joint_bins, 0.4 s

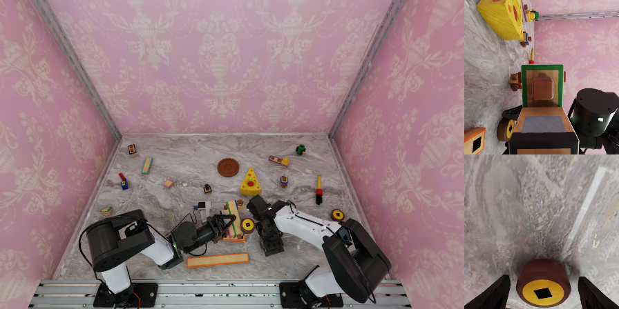R joints 37 83 41 -49 0 112, 167 -179 17, -1 0 -100, -96 -27 1, 74. L joints -58 105 21 78 1 -87, 217 -49 107, 51 -85 -10, 2 -10 99, 31. Camera -114 -57 872, 64 1 -77, 0 -100 -1

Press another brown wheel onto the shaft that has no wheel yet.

128 128 127 128 128 128 113 128 128 128 128 128 128 57
